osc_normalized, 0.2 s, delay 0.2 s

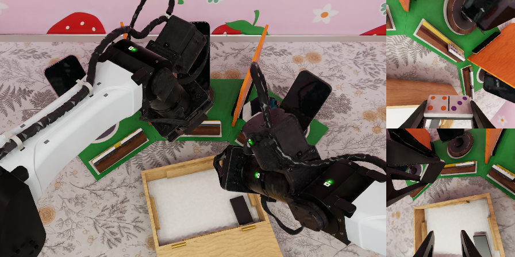R 311 -51 158, 54 43 -72, 10 -89 -45, 35. L 410 12 143, 26 -30 -92, 54 -75 40, 53. Camera 6 7 759, 53 0 -85, 0 -100 0

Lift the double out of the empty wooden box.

[-0.051, -0.031, -0.048, -0.188, 0.080, 0.102, 0.29, 0.064, 0.023, -0.072, 0.135, -0.120, -0.123, 0.11]
